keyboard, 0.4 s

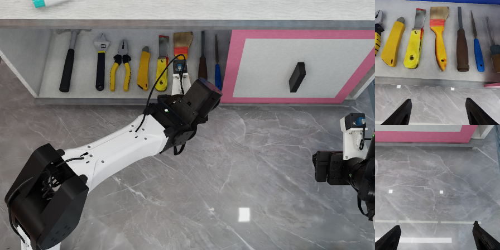R 337 758 262, 0 82 57, 100 0 0, 92. L -16 762 418, -1 70 71, 100 -2 4, 70. Camera 879, -1 91 42, 100 1 0

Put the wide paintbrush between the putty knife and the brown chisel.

L> f1 s25 k4 e1 j1 z15
